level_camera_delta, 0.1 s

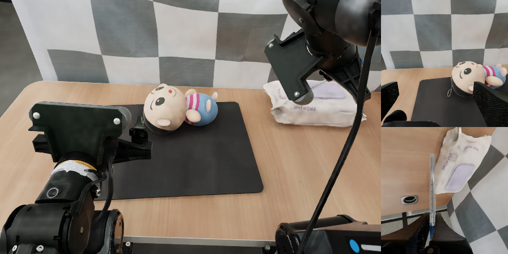R 264 260 412, 54 72 43, -27 -33 90, 7. L -137 314 338, 1 21 98, 100 6 -2, 100. Camera 467, 1 69 72, 100 -1 0

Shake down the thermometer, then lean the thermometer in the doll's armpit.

R494439471519491498493 L500500500500500500500
